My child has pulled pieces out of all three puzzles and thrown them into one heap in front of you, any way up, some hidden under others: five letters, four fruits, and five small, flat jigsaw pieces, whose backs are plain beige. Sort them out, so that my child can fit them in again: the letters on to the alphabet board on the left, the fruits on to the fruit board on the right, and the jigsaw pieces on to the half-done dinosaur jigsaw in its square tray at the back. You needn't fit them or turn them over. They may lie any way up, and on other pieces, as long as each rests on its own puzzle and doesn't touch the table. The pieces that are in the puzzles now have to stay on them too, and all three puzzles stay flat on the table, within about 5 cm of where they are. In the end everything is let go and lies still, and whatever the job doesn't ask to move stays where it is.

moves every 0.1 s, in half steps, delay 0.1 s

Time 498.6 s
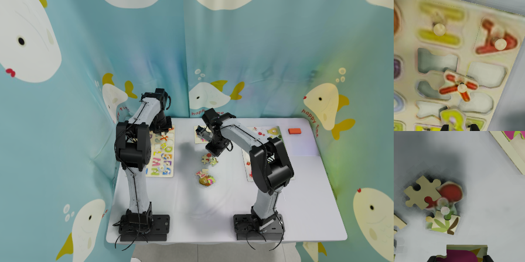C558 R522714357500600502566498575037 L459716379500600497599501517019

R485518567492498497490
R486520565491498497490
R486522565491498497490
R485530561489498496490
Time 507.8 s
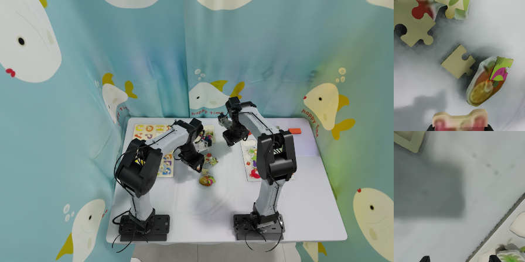C558 R544714364501600499584500554047 L502716333526593472566462435039

hold
L471502505503500503490
L442502508508500507490
L416502509511500510490
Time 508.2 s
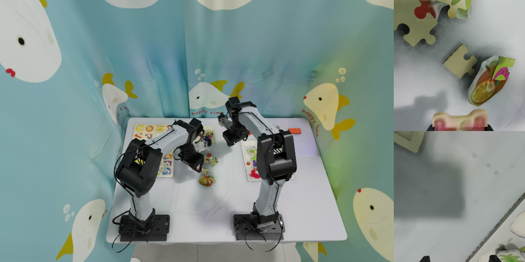C558 R544714364501600499584500554047 L500716334525593474567464435039

L403502505513500513490
R479502493500486500500 L404504503512504515490
R458504486500470500500 L403506500509504516490
R439504479500458500500 L403508500509506516490
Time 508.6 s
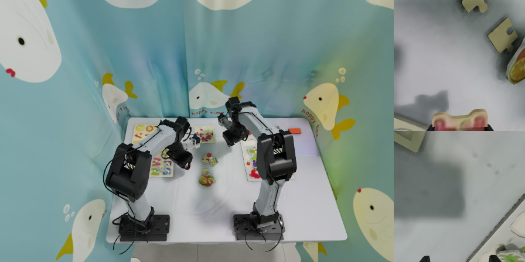C558 R542714363501600498582500557047 L485716337520596482570473434039

R431502478502450501500 L403508500509506516490
R433500479502448501500 L403506498511506517490
R437498480502448501500 L403506498511506517490
R437498480504446501500 L403506498511506517490
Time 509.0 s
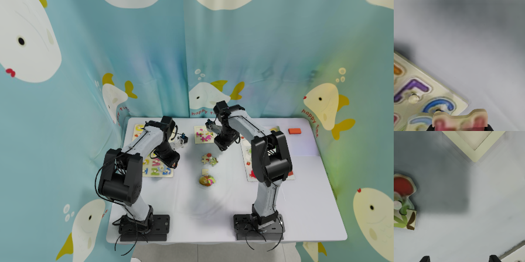C558 R530715358502600498563500578047 L468716338512599488572483432039

R435498480504446501500 L404506503511506517490
R434500482504446501500 L408512504511506517490
R438500483502448501500 L411516505512506515490
R457500489502462501500 L438514502509508511490
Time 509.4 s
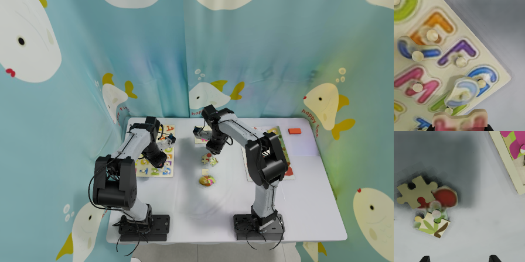C558 R521715354502600499544500590047 L456716339506600493573491432039

R460500495502466501500 L451526502509508510490
R461502497502468501500 L463534502507506509490
R459502496502468501500 L464540500507504509490
R462502500502472501500 L469532504508502507490
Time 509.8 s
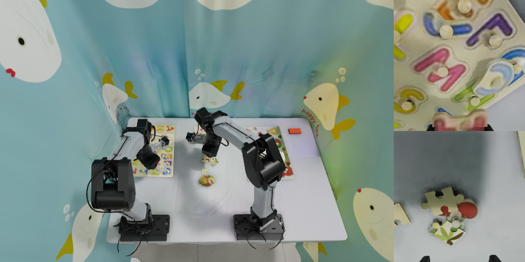C558 R516715352501600500529500596047 L449720339501600496571496430039

R467504503503476499500 L481526506507502504505
R469504504503478499500 L490520505
R469504504502480501500 L493516502
R472504503502480501500 L495516496
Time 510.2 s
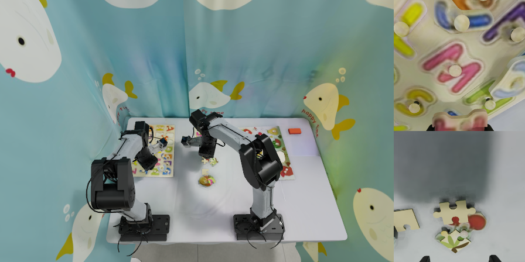C558 R513715350501600500519500598047 L447722340499600499570500429039

R473504505502482501500 L496518494
R472504503500482500500 L496518492
R471504505500484500500 L496518494
R477504505500488500500 L496516494
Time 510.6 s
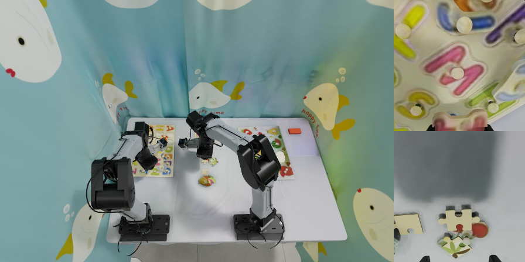C558 R510715350501600500512499599047 L447722340499600500570501429039

R486504504501492498500 L496516492
R492504506501494498500 L497516490
R492504506 L497516490
R492504506 L496512492
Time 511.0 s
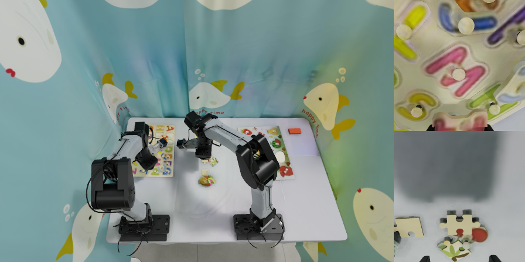C558 R509715350501600501510499599047 L447723340499600500570500429039

R490504505 L497508497
R492502504 L499506497
R495502502 L501504498
hold
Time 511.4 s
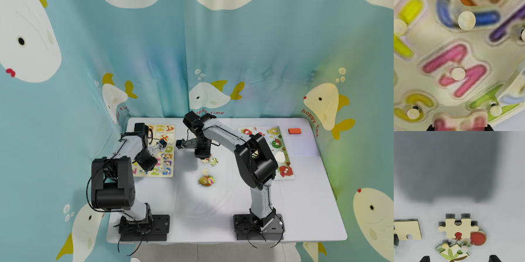C558 R508716350501600501509499600047 L446724340499600499571500429039

hold
hold
hold
R501516498 L500500500500500500514
R501532496 L500498500500500500511
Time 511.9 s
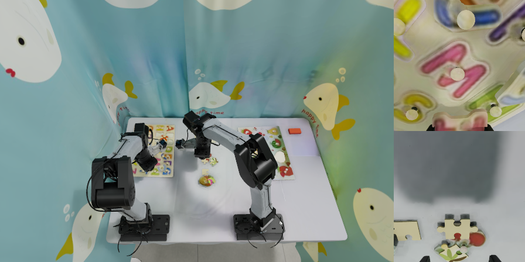C558 R508716351501600501508499600047 L446724339499600499571500429046

R502548494 L500488500500500500507
R506560489 L500476500
R503564491 L501456492
R501560496 L501436484
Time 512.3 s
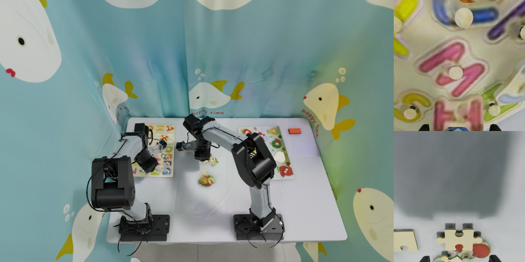C558 R509724350502600500508500600047 L446723338499600497571498429050

R499548502 L501440490
R499538502 L501454496
R500526500 L501474498
R503520499 L500482500
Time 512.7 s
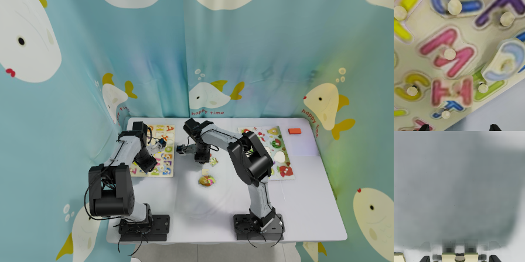C558 R508728350501600501508499600047 L446718337499600498571499429050

R504516495 L501484504
R506514494 L500484506
R507514492 L499484508
R508514490 L500486506
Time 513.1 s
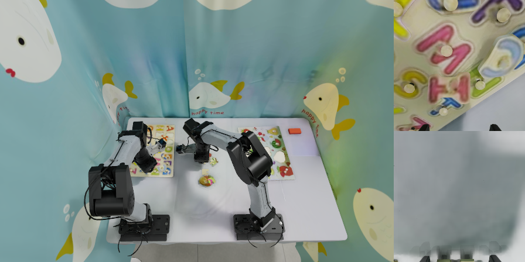C558 R507728351501600502508498600047 L446717337499600498571499429050

R508514490496500499466 L501492504
R507512492498500499466
R503508497498500499481
R503506499500500500486
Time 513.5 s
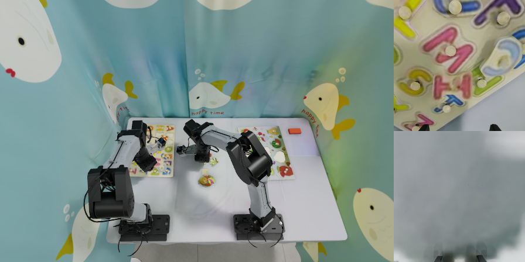C558 R508729350501600501508499600027 L446716337499600499571500429050

R503496499500500500486
R502486501500500500486
R501466503
R501450504
R500442506
R499438515
R500442517
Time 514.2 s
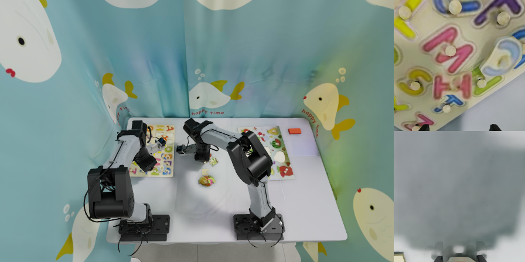C558 R508726351502600500508500600027 L446716337499600499571500429050

R502444518
R503448516
R505452516
R505454516
